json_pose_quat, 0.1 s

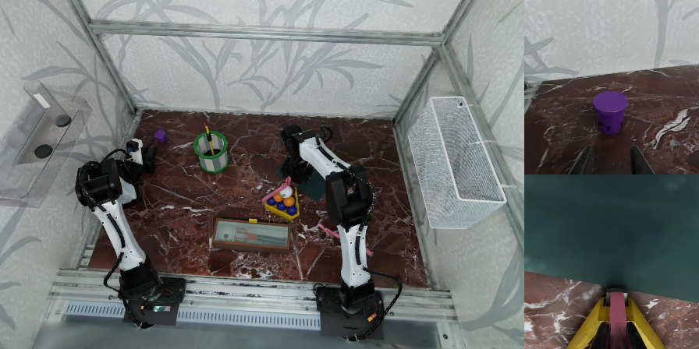R 386 -131 48, -2 3 -100, -42 -91 -2, 11. L 506 429 44, 97 -23 -9, -24 -97 0, 30. Camera -139 -43 972, 51 3 -86, 6 -100 0
{"right": {"position": [0.386, -0.131, 0.048], "rotation": [0.013, -0.976, 0.216, 0.014], "gripper": 0.011}, "left": {"position": [0.506, 0.429, 0.044], "rotation": [0.079, 0.732, -0.088, 0.671], "gripper": 0.030}}

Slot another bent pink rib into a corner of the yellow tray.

{"right": {"position": [0.377, -0.129, 0.045], "rotation": [0.004, -0.976, 0.216, 0.026], "gripper": 0.000}, "left": {"rotation": [0.079, 0.732, -0.089, 0.671]}}
